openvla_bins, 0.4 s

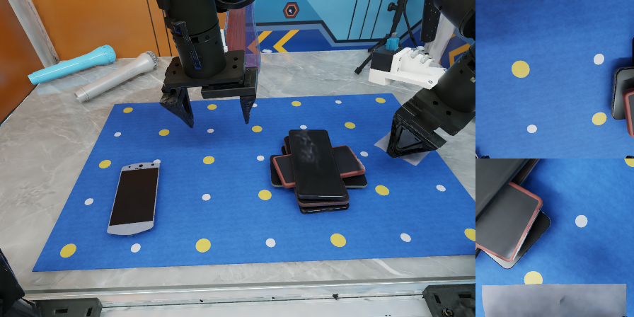R 259 -32 435, -16 53 83, 76 -48 45, 78. L -30 -64 443, 14 64 75, 99 -5 -15, 86. Camera 392, -3 -72 -70

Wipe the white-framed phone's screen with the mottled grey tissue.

160 130 141 128 124 122 182 164 128 124 128 130 126 234
